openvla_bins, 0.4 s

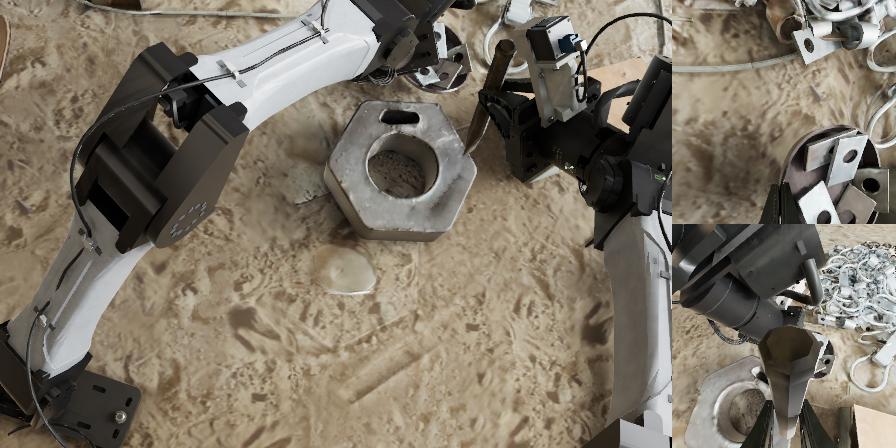R 162 -131 751, -55 -53 65, 81 -52 27, 20. L 72 -210 909, 14 -13 98, 97 -18 -17, 4. Camera 851, 12 -30 -95

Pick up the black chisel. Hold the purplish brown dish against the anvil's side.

132 163 129 101 160 94 0 127 128 139 128 128 128 0
